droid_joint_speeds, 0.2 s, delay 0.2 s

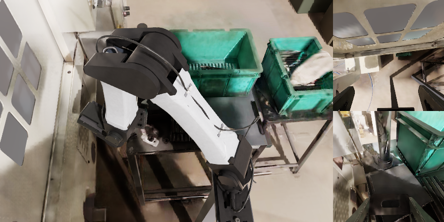R joints -24 131 46 16 63 66, 240 -466 101, -21 -88 -42, -97 23 0, 53. L joints 12 76 98 -84 6 11, 272 232 471, 49 -1 -87, -1 -100 0, 92. Camera 157 5 776, -1 -54 -84, -100 0 1

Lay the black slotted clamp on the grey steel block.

[-0.09, 0.13, 0.20, -0.12, 0.03, 0.05, 0.54, 0.00, 0.00, 0.00, 0.00, 0.00, 0.00, 0.00]
